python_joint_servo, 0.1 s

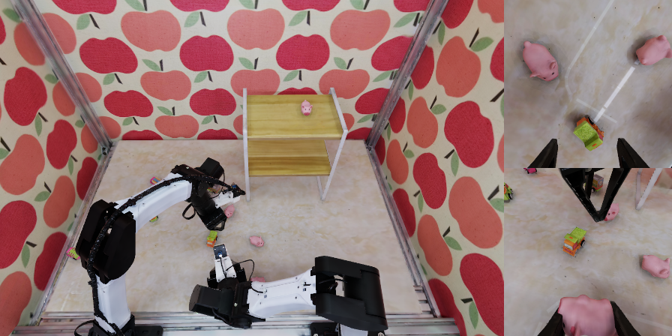R joints 82 101 51 -12 50 53, 179 35 74, 80 18 -57, 24 -97 3, 39. L joints -31 113 88 -59 12 23, 320 67 83, -2 -24 -97, -82 -55 15, 57. Camera -110 -40 890, 63 -1 -78, -2 -100 0
right.servo_j([1.428, 1.757, 0.898, -0.218, 0.870, 0.933])
right.gripper.move(0.039)
left.servo_j([-0.544, 1.964, 1.538, -1.032, 0.215, 0.399])
left.gripper.move(0.057)

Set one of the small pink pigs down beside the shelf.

right.servo_j([1.310, 1.590, 0.804, -0.311, 0.644, 0.755])
right.gripper.move(0.035)
left.servo_j([-0.490, 1.904, 1.522, -1.056, 0.160, 0.279])
left.gripper.move(0.058)
